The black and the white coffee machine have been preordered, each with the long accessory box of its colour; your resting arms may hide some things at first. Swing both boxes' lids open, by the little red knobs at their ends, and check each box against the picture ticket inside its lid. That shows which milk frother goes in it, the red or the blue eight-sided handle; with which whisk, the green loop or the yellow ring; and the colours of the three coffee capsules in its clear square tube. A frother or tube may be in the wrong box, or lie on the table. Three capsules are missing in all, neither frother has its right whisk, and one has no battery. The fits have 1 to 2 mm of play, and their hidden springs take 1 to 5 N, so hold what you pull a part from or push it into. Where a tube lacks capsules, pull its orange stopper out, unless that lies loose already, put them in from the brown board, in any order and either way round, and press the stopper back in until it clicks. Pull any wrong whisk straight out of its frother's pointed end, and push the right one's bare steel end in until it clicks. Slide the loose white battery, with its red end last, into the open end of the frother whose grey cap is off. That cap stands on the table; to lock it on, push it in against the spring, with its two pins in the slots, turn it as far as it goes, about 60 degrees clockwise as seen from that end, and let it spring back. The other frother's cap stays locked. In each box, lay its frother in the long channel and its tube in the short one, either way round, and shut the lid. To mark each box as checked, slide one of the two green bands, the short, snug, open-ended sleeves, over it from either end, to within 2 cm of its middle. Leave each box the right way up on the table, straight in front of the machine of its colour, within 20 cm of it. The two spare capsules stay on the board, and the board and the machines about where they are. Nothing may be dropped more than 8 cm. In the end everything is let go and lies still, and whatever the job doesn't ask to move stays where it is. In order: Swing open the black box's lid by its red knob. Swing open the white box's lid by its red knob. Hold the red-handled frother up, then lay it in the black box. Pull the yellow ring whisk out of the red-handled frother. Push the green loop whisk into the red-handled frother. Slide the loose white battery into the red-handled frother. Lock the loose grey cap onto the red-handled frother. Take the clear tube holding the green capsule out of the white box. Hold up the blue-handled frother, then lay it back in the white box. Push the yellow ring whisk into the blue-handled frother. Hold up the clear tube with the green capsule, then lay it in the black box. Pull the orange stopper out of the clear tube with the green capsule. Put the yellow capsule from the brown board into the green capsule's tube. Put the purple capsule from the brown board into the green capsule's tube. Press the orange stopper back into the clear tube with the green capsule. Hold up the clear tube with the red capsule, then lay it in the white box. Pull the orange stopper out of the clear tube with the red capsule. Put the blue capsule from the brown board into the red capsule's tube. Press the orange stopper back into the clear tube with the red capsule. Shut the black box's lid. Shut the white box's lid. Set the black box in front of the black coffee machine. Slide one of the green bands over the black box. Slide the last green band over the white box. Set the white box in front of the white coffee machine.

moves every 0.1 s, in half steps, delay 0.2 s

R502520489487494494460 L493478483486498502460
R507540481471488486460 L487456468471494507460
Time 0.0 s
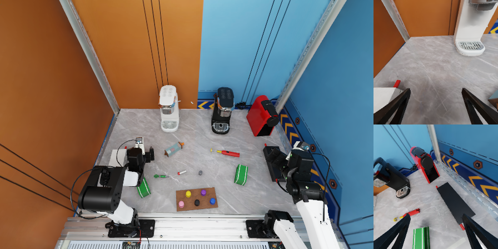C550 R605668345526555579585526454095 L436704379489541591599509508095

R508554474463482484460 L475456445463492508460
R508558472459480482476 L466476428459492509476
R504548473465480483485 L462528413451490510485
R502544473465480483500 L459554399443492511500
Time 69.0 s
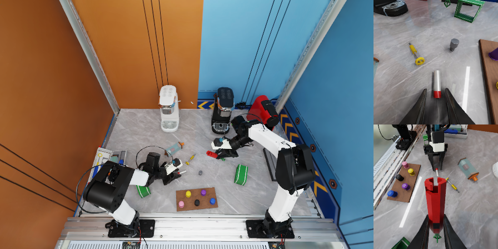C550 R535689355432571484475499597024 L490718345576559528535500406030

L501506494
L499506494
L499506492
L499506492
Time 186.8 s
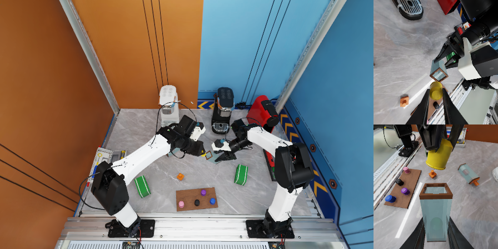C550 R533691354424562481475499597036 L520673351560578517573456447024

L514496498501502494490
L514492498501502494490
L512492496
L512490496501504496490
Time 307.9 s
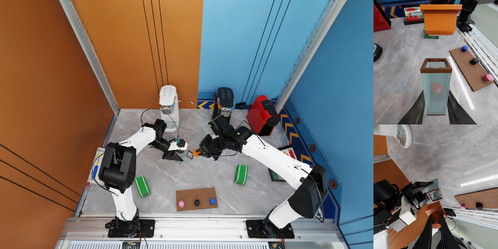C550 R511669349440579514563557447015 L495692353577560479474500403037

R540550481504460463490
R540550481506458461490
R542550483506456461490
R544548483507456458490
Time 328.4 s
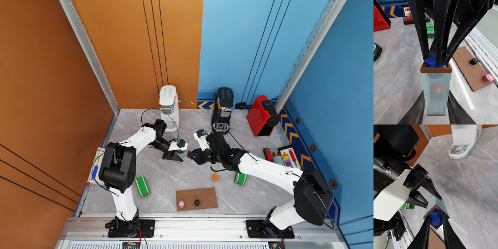C550 R503679352432562539571545554023 L495692353577560479474500403037

R502500498504500501515
R502500498504500501515
R502500498502500502513
R502504498
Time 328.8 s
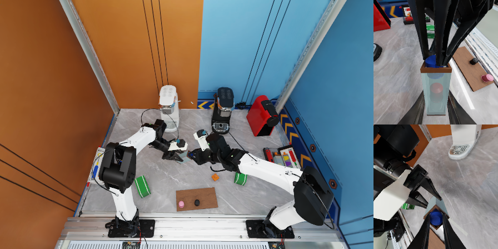C550 R503679353431560540571545554036 L495692353577560479474500403037

R502504498
R502504498
R502504498
R502504498
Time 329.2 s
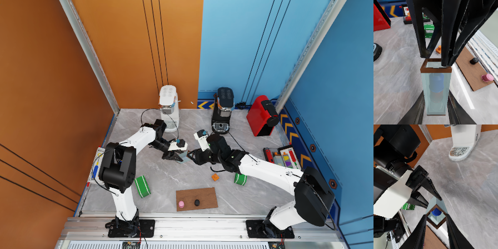C550 R503679353431560541571545554037 L495692353577560479474500403037

R518490489
R535476478
R554478471492502489500
R564480469487504482500
R565510475479508471500
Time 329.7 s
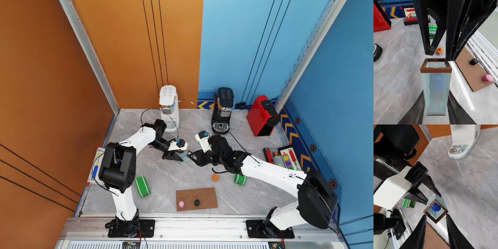C550 R506677349431561539571545554037 L496692353578559479474500403037

R564534484474512462500
R563544488471514456500
R565550490468514452500
R567558489466516451500
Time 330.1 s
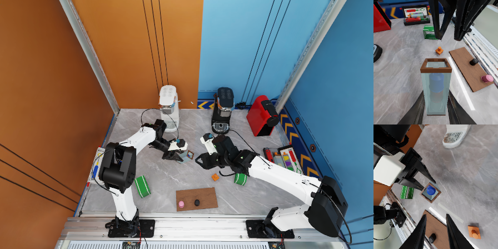C550 R514680344444576532580540546037 L496691353578559479474500403037

R571562489465518449500
R573558486465518449500
R575554486467518449500
R575550486468518451500
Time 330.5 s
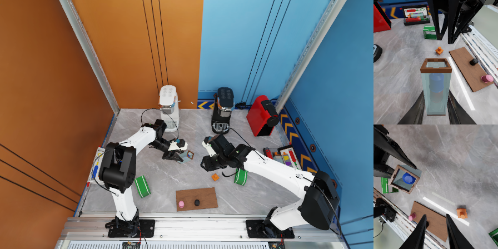C550 R521689341462590522588529537037 L496691353578559479474500403037

R570548485470518452500
R559534488476516463500
R548530494481514469500
R540524498486512476500
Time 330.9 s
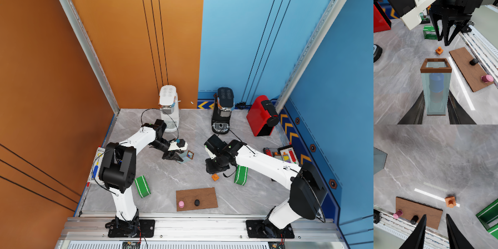C550 R529697338484598508595513528037 L496691353578559479474500403037

R533522503489510480500
R529520503491508481500
R525516504491508483500
R523516504493508483500
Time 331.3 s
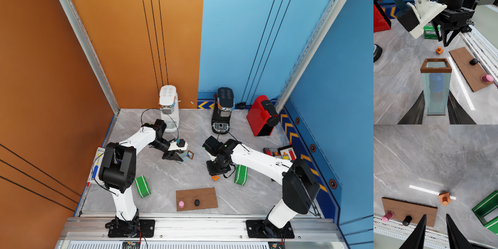C550 R532701337491600504596508525037 L496692353577560479474500403037

R523514506494508485500
R523512506494506485500
R521510507494506487500
R519506507496506488500
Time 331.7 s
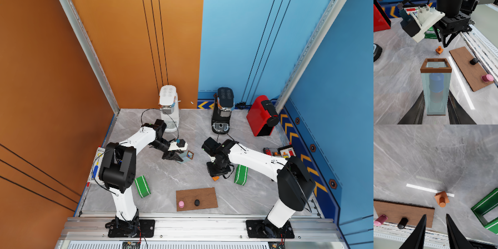C550 R533704337495600501597504524037 L495692353577560479474500403037

R517500507496506490500
R515498508498506490500
R515498508499504492500
R516498510499504492500
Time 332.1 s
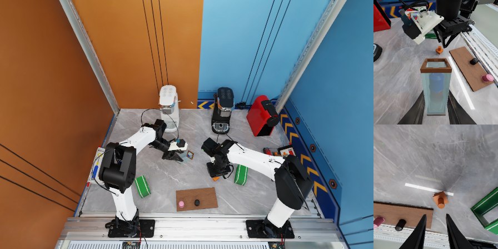C550 R534705337497600500597503523037 L495692353577560479474500403037

R513498508499504492500
R511498506499504492500
R509498503499502494500
R506500501
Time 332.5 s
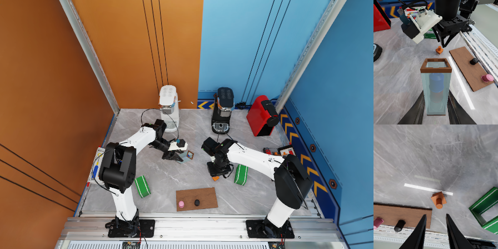C550 R535705338499600500598501522037 L495692353577560479474500403037

R504500499
hold
hold
hold
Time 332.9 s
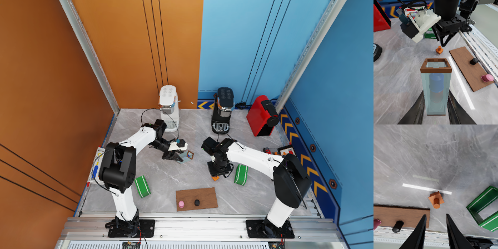C550 R536705338501600499598499521037 L495692353577560479474500403037

hold
R501510504
R501522506
R501532506
R501536504
R504534499
R502526500
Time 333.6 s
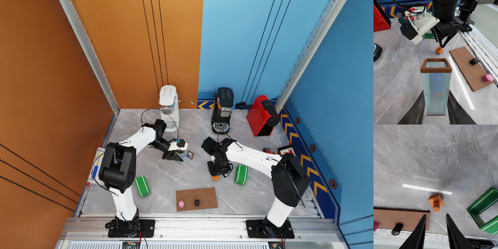C550 R536707339501600499598499520037 L495692353577560479474500403037

R502524500
R502526498
R503530495
R503530495
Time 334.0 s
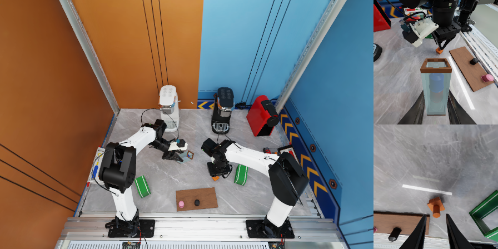C550 R535709339501600499598499520037 L495692353577560479474500403037

R502522498
R502516498
R502512498
R503512495
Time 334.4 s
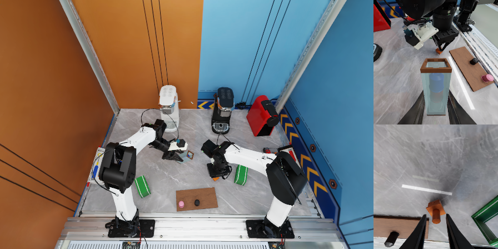C550 R535712339501600499598499520037 L495692353577560479474500403037

R505512495
R505510495
R502506498
hold
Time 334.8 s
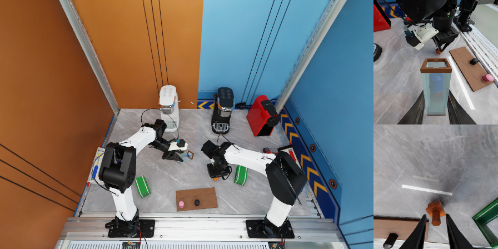C550 R536713338501600499598499520037 L495692353577560479474500403037

hold
hold
hold
hold
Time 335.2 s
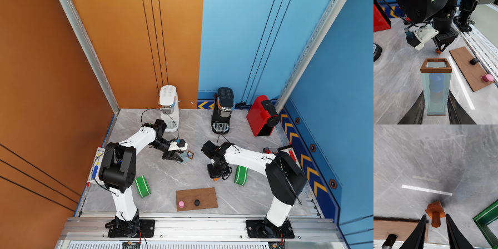C550 R536713339501600499598499521037 L495692353577560479474500403037

R502500498498500500464
R502500498498500500464
R500500498498500500484
R500500498498500500486
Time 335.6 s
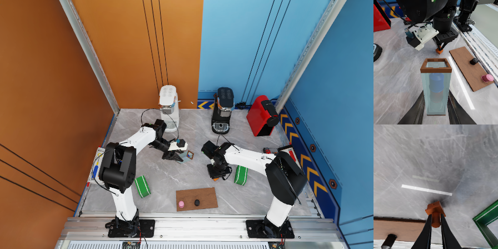C550 R536713339501600499598499521015 L495692353577560479474500403037

R500500498498500500486
R500500498498500500486
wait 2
R500470498
R500440498
R489400506499508506490
R478370512500514514490
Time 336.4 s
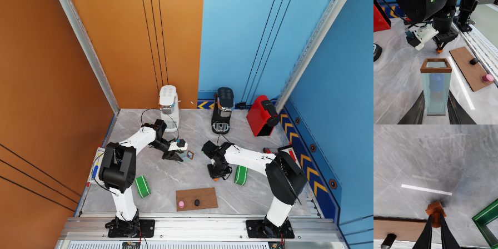C550 R537712338502600498598498521015 L495692353577560479474500403037

R470364513500526524490
R469370507497534531490
R472394502493540534490
R470414501492542536490
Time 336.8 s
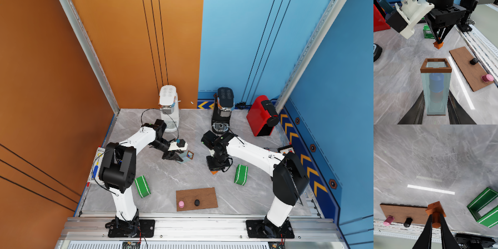C550 R531693343491600498599509511015 L495692353577560479474500403037

R466424501492544540490
R461424506495544541490
R456418513497544545490
R452414518501546546490
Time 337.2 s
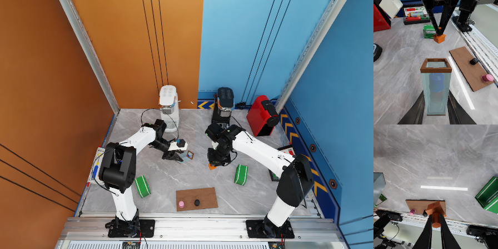C550 R529687342478598495597521492015 L495692353577560479474500403037

R451414522502546548490
R449412524504546548490
R449414524502544548490
R451416524502544548490
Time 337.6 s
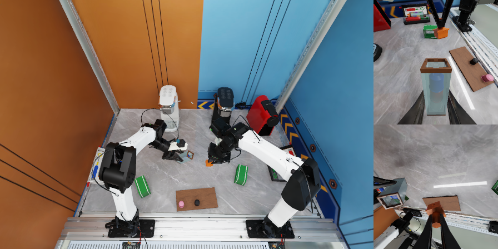C550 R525679344461592499588537471015 L495692353577560479474500403037

R451420524500544549490
R451422524500546549490
R449446524502536538490
R451466522505524530490
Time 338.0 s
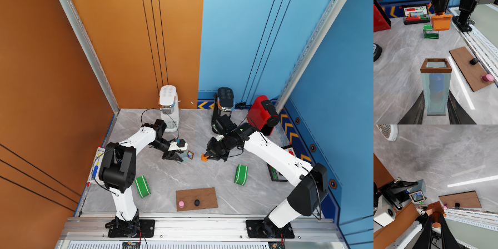C550 R519672347446584507572550453015 L495692353577560479474500403037

R453480520505514521490
R456486515507508517490
R460488515508506515490
R466494514508504513490
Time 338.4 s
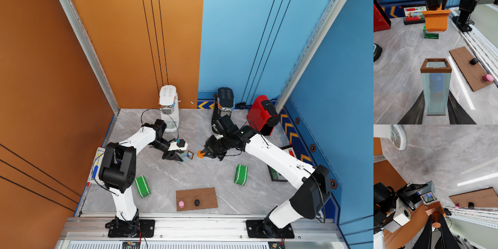C550 R515671349441580512563555445015 L495692353577560479474500403037

R469498511508502511490
R469496511508502509490
R469496511508502509490
R473494510507502507490
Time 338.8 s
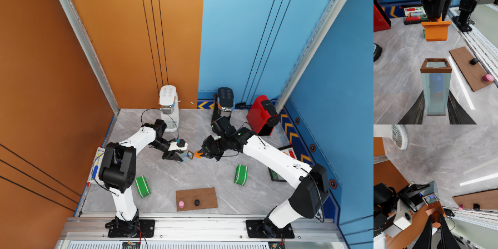C550 R513673350439578512561556444015 L495692353577560479474500403037

R479490509507502507490
R483488509509502507490
R485484508509500507490
R485486508509500507490
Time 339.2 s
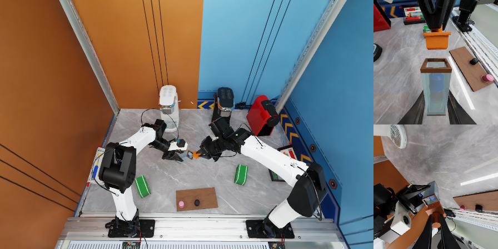C550 R511674350439578512560556444015 L495692353577560479474500403037

R485484508509500507490
R487484508507500505490
R493488505505502503490
R496492503
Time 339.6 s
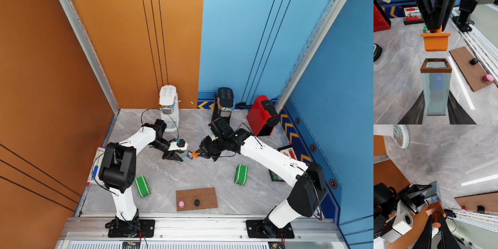C550 R510673351437577514560559445015 L495692353577560479474500403037

R498492502
R500494500
R500494500
R500494500
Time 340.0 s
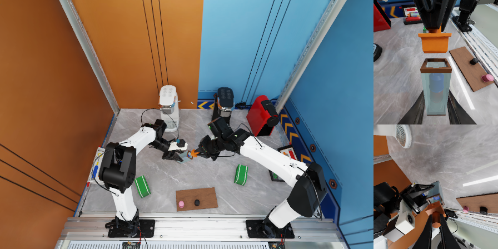C550 R509673351437576515559559445015 L495692353577560479474500403037

R500494500
R500494498
R500494498
R500496500
R502496500
R502496500
R500496500
R500496500
R502496500
R502496500
R500496500
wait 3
R496504501
R492510501
R490514502
R486516502
R485522505
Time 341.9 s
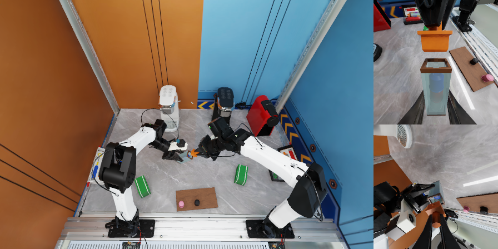C550 R509672351437576515559560446015 L495692353577560479474500403037

R485524506
R485528508
R489530506
R491530506
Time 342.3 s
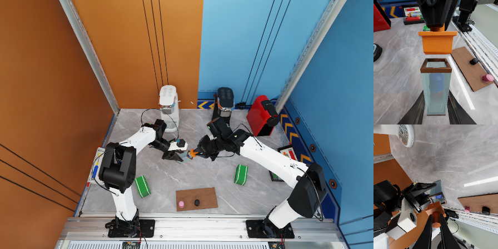C550 R508672351436575516558561446015 L495692353577560479474500403037

R493530505
R495530505
R494530503
R494530503
R496528503
